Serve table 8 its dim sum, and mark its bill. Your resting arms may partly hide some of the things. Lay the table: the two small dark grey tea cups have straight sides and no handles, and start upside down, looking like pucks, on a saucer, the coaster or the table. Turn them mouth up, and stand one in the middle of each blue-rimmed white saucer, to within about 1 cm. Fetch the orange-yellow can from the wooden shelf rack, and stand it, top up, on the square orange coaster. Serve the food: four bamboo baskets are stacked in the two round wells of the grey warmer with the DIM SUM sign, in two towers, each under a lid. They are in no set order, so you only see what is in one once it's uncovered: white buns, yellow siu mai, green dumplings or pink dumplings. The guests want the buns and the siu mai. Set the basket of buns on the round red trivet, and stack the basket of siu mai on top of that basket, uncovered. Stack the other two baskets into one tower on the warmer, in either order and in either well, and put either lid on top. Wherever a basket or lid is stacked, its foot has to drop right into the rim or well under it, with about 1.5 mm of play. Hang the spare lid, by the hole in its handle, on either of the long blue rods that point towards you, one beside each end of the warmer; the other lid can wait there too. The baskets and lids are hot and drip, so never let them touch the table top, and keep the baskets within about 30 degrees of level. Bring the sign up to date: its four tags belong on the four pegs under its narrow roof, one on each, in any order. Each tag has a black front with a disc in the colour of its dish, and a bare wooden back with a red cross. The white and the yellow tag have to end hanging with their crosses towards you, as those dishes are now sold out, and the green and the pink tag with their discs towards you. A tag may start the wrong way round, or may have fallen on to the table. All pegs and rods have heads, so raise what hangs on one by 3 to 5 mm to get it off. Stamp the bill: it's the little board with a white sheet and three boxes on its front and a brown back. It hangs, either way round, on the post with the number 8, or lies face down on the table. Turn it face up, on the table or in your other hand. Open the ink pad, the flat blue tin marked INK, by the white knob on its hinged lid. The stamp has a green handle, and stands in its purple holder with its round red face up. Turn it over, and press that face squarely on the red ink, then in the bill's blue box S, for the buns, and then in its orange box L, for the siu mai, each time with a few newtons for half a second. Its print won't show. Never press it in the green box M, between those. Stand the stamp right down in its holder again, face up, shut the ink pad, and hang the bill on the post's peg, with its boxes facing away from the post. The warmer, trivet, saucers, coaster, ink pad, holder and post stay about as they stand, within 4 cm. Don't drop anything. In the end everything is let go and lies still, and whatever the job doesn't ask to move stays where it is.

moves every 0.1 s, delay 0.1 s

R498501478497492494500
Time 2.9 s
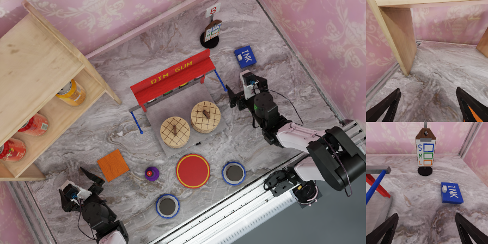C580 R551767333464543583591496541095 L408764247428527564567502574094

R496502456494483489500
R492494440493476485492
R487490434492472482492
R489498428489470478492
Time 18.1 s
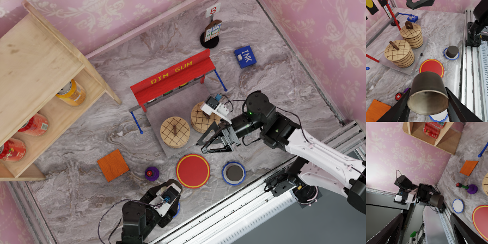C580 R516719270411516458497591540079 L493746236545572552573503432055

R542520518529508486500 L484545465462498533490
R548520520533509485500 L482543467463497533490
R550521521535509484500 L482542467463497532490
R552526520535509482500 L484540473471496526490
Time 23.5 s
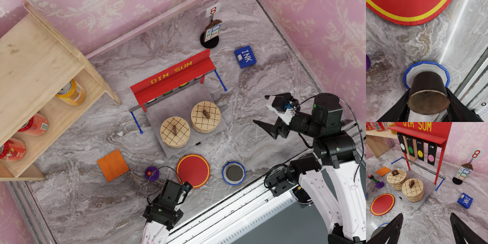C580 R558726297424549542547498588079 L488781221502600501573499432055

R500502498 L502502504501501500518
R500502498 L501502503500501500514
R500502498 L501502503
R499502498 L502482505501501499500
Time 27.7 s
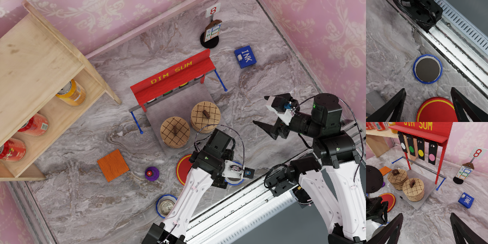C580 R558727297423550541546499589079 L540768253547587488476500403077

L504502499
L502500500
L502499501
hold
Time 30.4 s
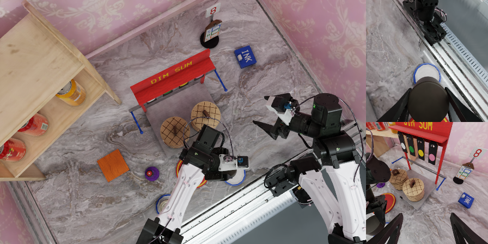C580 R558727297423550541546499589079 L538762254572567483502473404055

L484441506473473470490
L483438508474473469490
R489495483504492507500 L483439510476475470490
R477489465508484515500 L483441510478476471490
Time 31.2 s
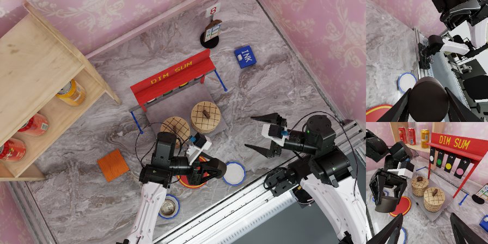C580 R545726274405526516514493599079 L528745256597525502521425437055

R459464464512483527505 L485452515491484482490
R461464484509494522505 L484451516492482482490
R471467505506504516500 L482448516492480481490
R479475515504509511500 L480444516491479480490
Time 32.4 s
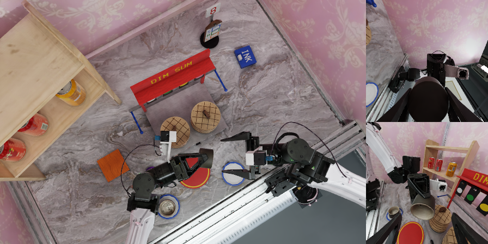C580 R528719262400504497496484599083 L517725263591497541501401489055

R499491507501504503500 L487475506504489494490
R499492507500504503500 L488475505506491496490
R499492507500504503500 L489475504507492497490
R499492507500504503500 L490477504507493497490
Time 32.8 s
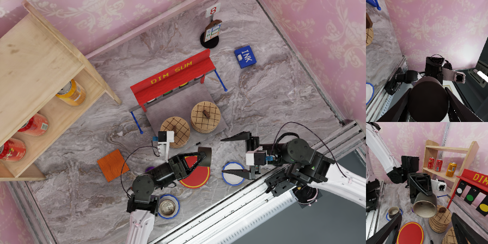C580 R528718262400504497496484599083 L517724264590496544499400492055

R499492507501504503500 L490478504507493497490
R499492507501504503500 L491478504507493498490
R499493506501504503500 L491478504508493498490
R499494506500503502500 L491479503508493498490
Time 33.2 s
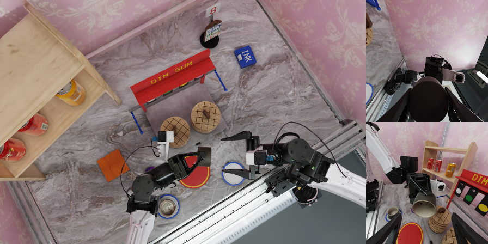C580 R528718263400503498497484599083 L517724264590496544499400493055

R499494505500503502500 L491479503508494498490
R499495504500503502500 L491479503508494498490
R499495505500503502500 L491479503508494498490
R499495505500502502500 L491479503508494498490
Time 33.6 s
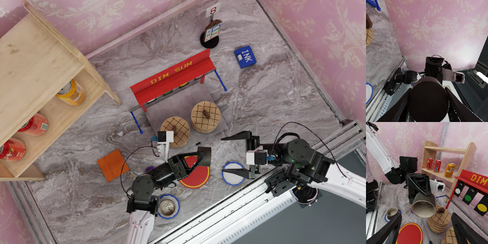C580 R528718263400503498498484599083 L517724264590496544499400493055

R500495505 L491479503508494498490
R499495504 L492480502507494498490
R499495503 L495485502506496499490
R499495504 L497492501503498499490
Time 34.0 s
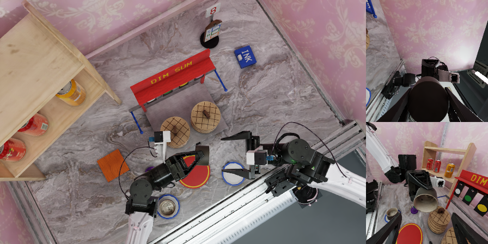C580 R528718263400502498498484599083 L515719264588492548498401487055

R499496504 L498498502
R499495504 L499499502
R499496504 L499500502
R500496504
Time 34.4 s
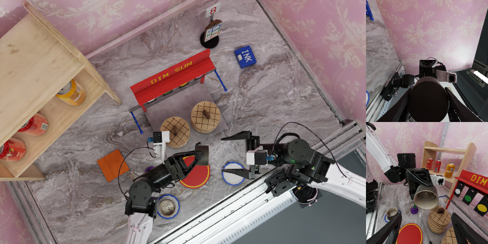C580 R528718263400502498498484599083 L514718264587491548498401486055

R500496504
R499496504
R499496504 L499501502
R499496504 L499501502
R499496504 L500501502
R499496504 L500501501
R499496504
R500496503
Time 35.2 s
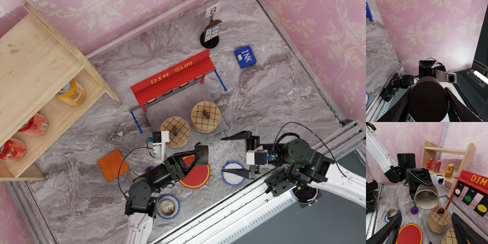C580 R528717263400502498498484599083 L514718265587491548497401485055

R500496503
R500497502
R500497502
R500498502
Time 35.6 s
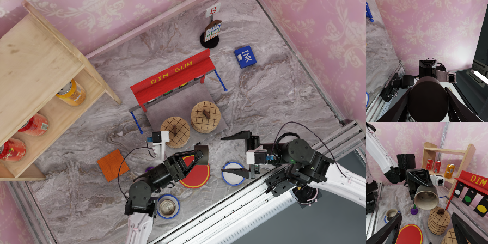C580 R528717263400501498498484599083 L514718265587491548497401485055

R500498502
R500498502
R488500502500503501500
R476502501499504501500
R469497501499504503500
R471487504500505505500
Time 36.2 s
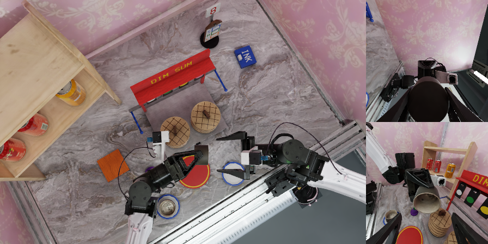C580 R522720262400505498497486599083 L514718265587491548497401485055

R479479507502505508500
R484473506502504509500
R488474504502503509500
R489479501502502507500
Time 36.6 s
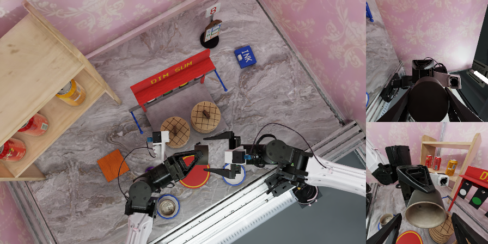C580 R515721264400504501501487599083 L514718265587491548497401485055

R494481500502501506500
R497483501502501505500
R500489500501501503460
R501496500501500501460
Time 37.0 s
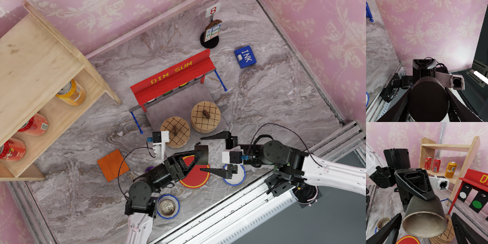C580 R514720264400503502501486599067 L514718265587491548497401485055

R501496500501500501476
R501496500501501501488
R500496499501500501488
R501496500501500501488
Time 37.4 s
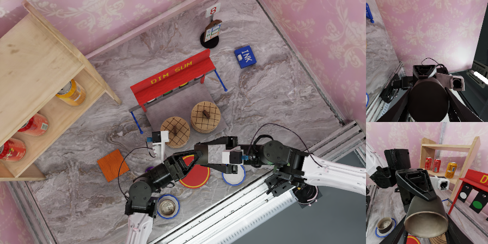C580 R514720264400503501501486599055 L514718265587490549497401485055

R501496500
R501496500
R501496499
R501496500
R501496499
R500496499
R500496499
R501496500
R501496500
R501496499
R500496499
R501496499
R501496500
R501496500
R501496500
R500496499
R500496499
R500496499
R501496500
R501496499
R501496499
R500496499 L500501500500500500526
R501496500 L500501500500500500526
R501496500 L500500501500499500518
R501496500 L499497501
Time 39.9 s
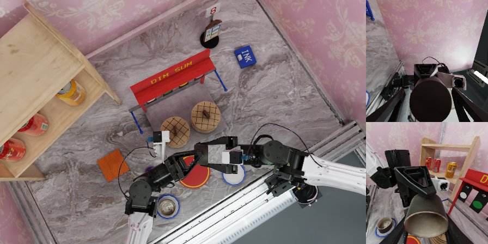C580 R514720264400503501501486599055 L514719265588492548498401487079

R515503499498502496490 L482498491501498500500
R529510498496504491490 L466500481502498501500
R534517495491509483490 L456502475503496507500
R530524495487513475490 L458500474505494514500
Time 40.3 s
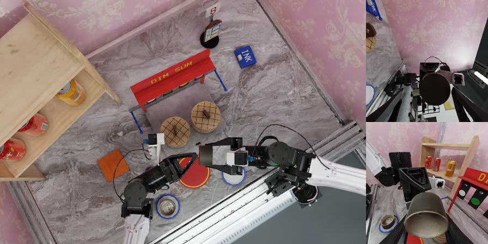C580 R521718262400505504503488599055 L506722262587494550500401490080

R523542495482517464490 L468494478508495519500
R522555499481521457490 L474495482509494522500
R527562502481524455490 L473502487506492523500
R531564504482525454490 L471508488505490525500
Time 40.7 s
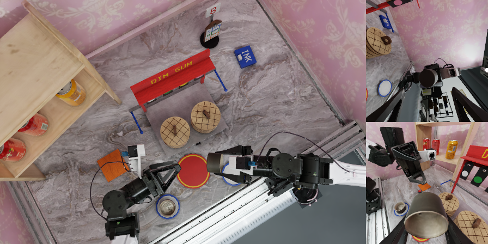C580 R525727257408537510512503599055 L496718256584505555519404480080

R535559504482526455490 L467513484504489528500
R537552502483525458490 L465515480504489531500
R538548498482524459490 L457517476505487537500
R539545494482523460490 L452518471506486543500
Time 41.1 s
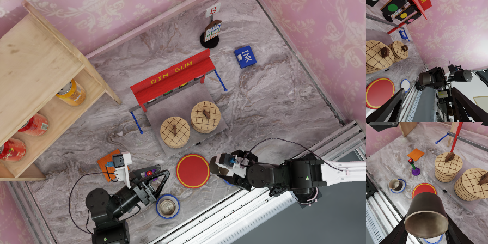C580 R532744255435575516536511593055 L485719252573522565545413478080

R539543493482523460490 L448520468506485547500
R539541491481522460490 L448520465505485549500
R539541490481521461490 L447525464504486550500
R538541489481520462490 L446527464503486550500
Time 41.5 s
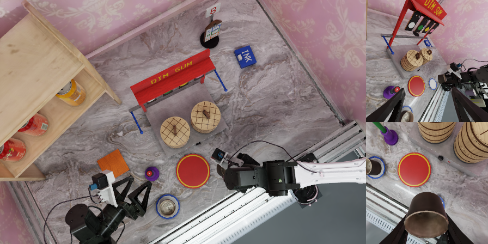C580 R540759253473596510558508581055 L468723243547542578580442484080

R532539490486515470490 L446520468504487549500
R526535491491510479490 L448516471504487547500
R519524494495506489490 L461511479503491537500
R516518497497503493490 L473508486501494527500
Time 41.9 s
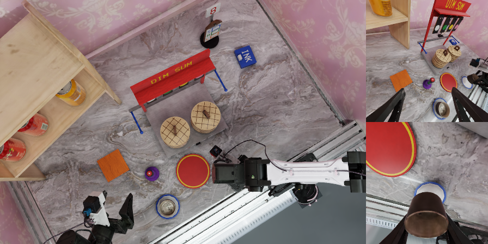C580 R546771251496600500569502573055 L453727235515550586598481494080

R511513499498502495490 L482506491500496519500
R509512500499501495490 L484504493501496515500
R510510501500501495490 L487503495501496511500
R511508501500501494490 L490501497501497509500
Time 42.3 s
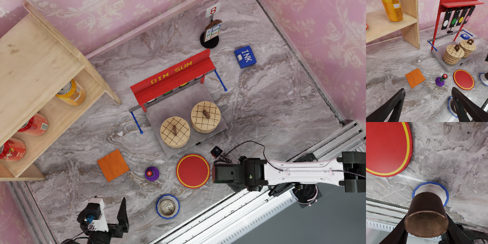C580 R545774250496600499569503572055 L449729233507551586600493496080

R511505501500501495490 L493498498501498507500
R512504501500501494490 L494499498501498506500
R513503501500501494490 L494499498501497506500
R514503501500501494490 L494499498501497505500
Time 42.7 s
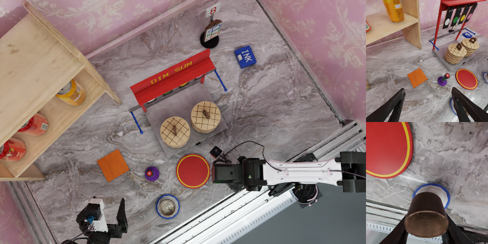C580 R545774250495600499570504572055 L449728233507551586600495495080

R514503501500501494490 L494499498500497505500
R514503501500501494490 L495499498500497505500
R514503501500500494490 L495499498501497505500
R514503501500500494490 L495498498501498505500
R512503501500500494490 L495499498501498504500
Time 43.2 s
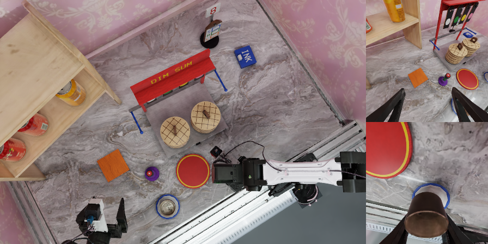C580 R545774250496600499570504571055 L449728233506551586600496496080

R510502501500500495490 L496499498501498504500
R510502501500500495490 L496498498501498504500
R510502501500500495490 L496498498501498504500
R510502501500500495490 L496499498501498504500
R510502501500500495490 L496498498501498504500
R510502501500500495490 L496498498501498504500
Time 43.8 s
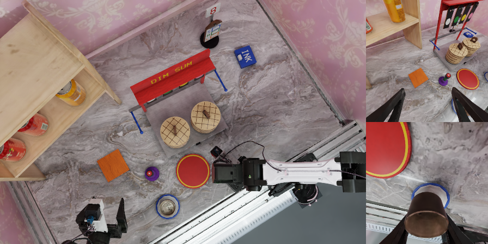C580 R546774250497600499570503571055 L449728233506551586600496496080

R509501500500500496490 L496499498501498504500
R506501500 L496498498501498504500
R503501500 L496498498501498504500
R502501500 L496498498501498504500
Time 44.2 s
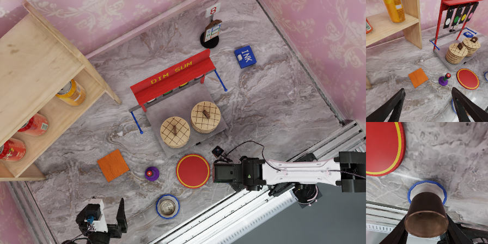C580 R548775250500600499570501571055 L448728233505551586600496496080

L497498498501498504500
L496498498501498504500
L496499498500498503500
L496499499500498503500
L496499499500498503500
L497499498501498503500
L497499498501498503500
L497499499500498503500
L496500499500498503500
L496500499500498503500
L497499499500498503500
R501506498 L494498517503491504500
R502513496499500499490 L491497535506483505500
